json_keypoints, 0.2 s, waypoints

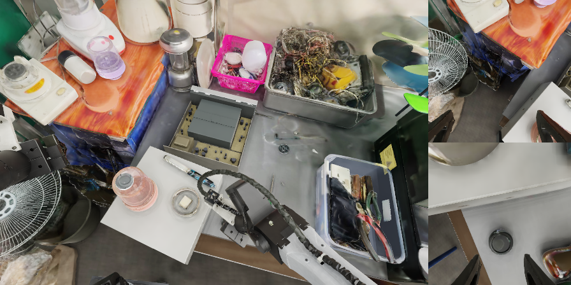R 208 -30 61, 18 33 -93, 88 -48 1, 50. L 257 388 293, 59 30 -75, 46 -89 0, 92. Camera 84 9 699, 50 4 -86, 9 -100 1
{"right": {"points": [185.7, -69.6, 172.3, 177.2, -13.9, 60.7, 238.6, -47.1, 61.3]}, "left": {"points": [187.1, 351.5, 383.0, 283.2, 338.2, 292.9, 231.5, 437.6, 292.6]}}

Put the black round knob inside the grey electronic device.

{"right": {"points": [185.8, -69.7, 171.9, 176.8, -13.7, 60.5, 238.6, -47.2, 60.8]}, "left": {"points": [187.1, 351.7, 383.1, 283.4, 337.6, 292.9, 231.2, 438.0, 292.5]}}
